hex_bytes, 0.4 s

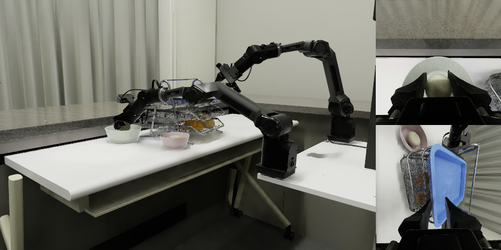R 122 75 1311, -71 64 28, -55 -76 34, 26. L -289 232 1288, -62 60 50, 63 1 78, 50. Camera 301, 0 18 98, 100 0 0

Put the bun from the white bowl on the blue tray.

8179027056E4A34C26BBC8767E945A7626D670099C
